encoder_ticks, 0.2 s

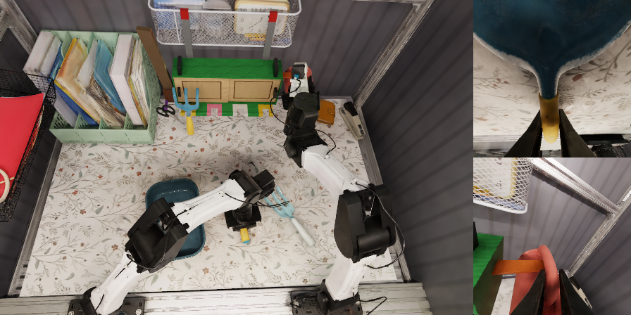R joints 13 112 81 31 31 -20, 584 -260 295, 95 -31 -2, -29 -90 33, 19. L joints -54 136 110 -68 12 -63, 223 -77 21, -23 -8 -97, 17 -98 4, 23. Camera 12 -1 908, 46 -7 -89, -4 -100 5
2192,3319,2968,2396,2402,1823,19,1431,3593,3298,1278,2186,1334,23

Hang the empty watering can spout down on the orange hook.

2206,3322,2979,2398,2398,1824,0,1431,3593,3298,1278,2186,1334,0
